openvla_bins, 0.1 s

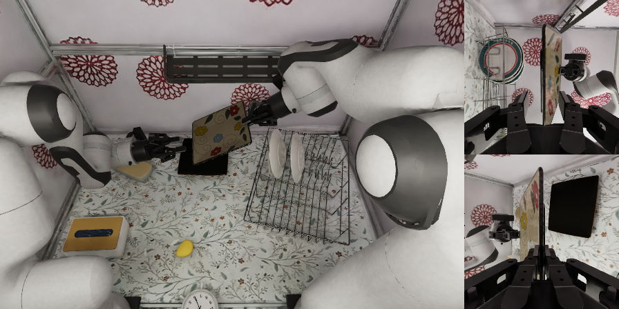R 51 -107 873, -75 33 57, 66 43 61, 5. L -186 -34 933, 98 -17 -5, -15 -63 -76, 40. Camera 903, 0 -64 -77

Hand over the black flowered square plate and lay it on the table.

128 128 128 128 128 128 0 134 127 128 128 127 128 118
